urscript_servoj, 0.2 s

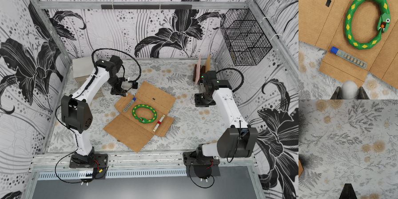R joints -1 80 70 -70 0 0, 264 -310 153, 17 0 -98, 0 -100 0, 0. L joints -20 110 102 -76 20 76, 338 116 163, -1 -32 -95, -99 14 -4, 24. Camera -151 1 936, 50 -3 -87, -3 -100 2
servoj([-0.0127, 1.3940, 1.2136, -1.2268, -0.0045, -0.0064]) # right
rq_move(255) # right
servoj([-0.3571, 1.9168, 1.7882, -1.3342, 0.3469, 1.3331]) # left
rq_move(189) # left

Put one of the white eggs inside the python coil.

servoj([-0.5436, 1.9971, 1.7985, -1.3199, 0.3841, 1.4896]) # left
rq_move(203) # left
